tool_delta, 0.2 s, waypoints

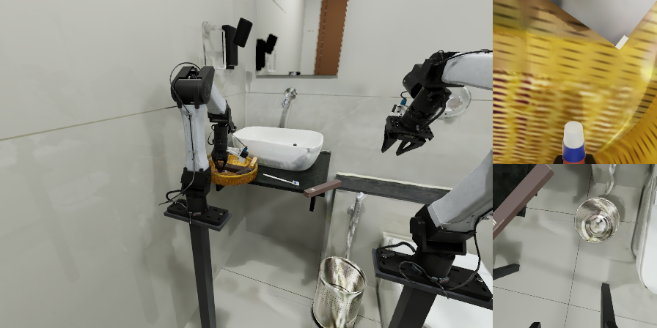R 426 204 613, -6 90 43, 96 17 -22, 39. L -113 379 874, -7 100 2, -2 2 -100, 14. Camera 429, 0 38 93, 100 0 0

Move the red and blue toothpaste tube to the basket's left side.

R500500500500500500501 L492479486512493469498
